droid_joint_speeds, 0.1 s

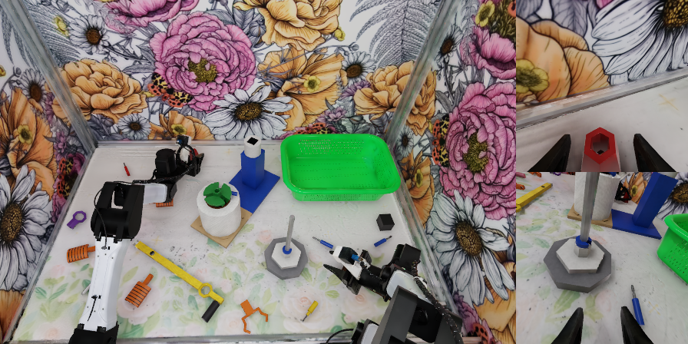R joints -32 69 18 -23 -68 -87, 220 -258 75, 57 73 -36, 82 -52 24, 36. L joints -8 150 100 36 12 3, 669 171 28, 90 -35 -26, -36 -93 0, 59. Camera -145 -50 876, 65 -1 -76, -2 -100 0

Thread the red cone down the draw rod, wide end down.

[0.00, 0.00, 0.00, 0.00, 0.00, 0.00, 0.60, 0.01, 0.02, 0.01, -0.02, 0.05, 0.03, 0.39]
